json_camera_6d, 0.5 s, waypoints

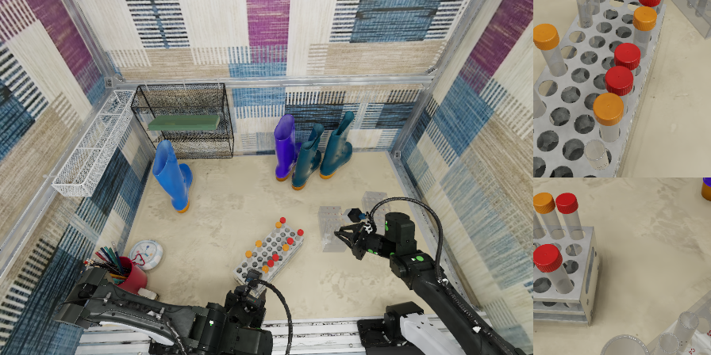R 228 171 792, -68 -13 72, 63 -60 49, 14. L -25 306 692, 38 -24 90, 90 31 -30, 35. Camera 887, -1 -63 -78
{"right": {"position": [0.228, 0.171, 0.792], "rotation": [-0.368, -0.789, -0.492, 0.632, -0.600, 0.489], "gripper": 0.014}, "left": {"position": [-0.025, 0.306, 0.692], "rotation": [0.210, -0.920, -0.330, 0.903, 0.312, -0.296], "gripper": 0.035}}

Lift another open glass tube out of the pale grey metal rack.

{"right": {"position": [0.237, 0.169, 0.799], "rotation": [-0.361, -0.798, -0.482, 0.666, -0.582, 0.465], "gripper": 0.010}, "left": {"position": [-0.043, 0.309, 0.691], "rotation": [0.209, -0.904, -0.372, 0.918, 0.313, -0.245], "gripper": 0.036}}
